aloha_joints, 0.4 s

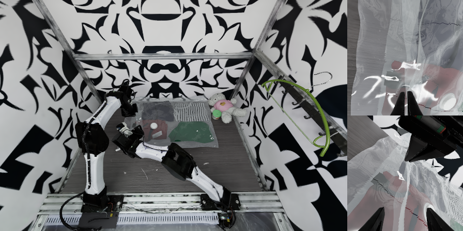R joints 65 143 114 -10 56 -6, 395 180 103, 93 3 -35, 25 -77 59, 56. L joints -10 130 125 -67 4 -23, 503 210 118, 26 -10 -96, 22 -96 16, 3. Camera -54 -57 801, 63 -1 -78, -1 -100 0
[-0.170, 2.278, 2.180, -1.175, 0.062, -0.409, 0.03, 1.130, 2.496, 1.997, -0.167, 0.979, -0.106, 0.63]

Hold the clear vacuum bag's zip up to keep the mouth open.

[-0.171, 2.271, 2.170, -1.167, 0.066, -0.410, 0.00, 1.126, 2.484, 1.991, -0.170, 0.956, -0.058, 0.63]
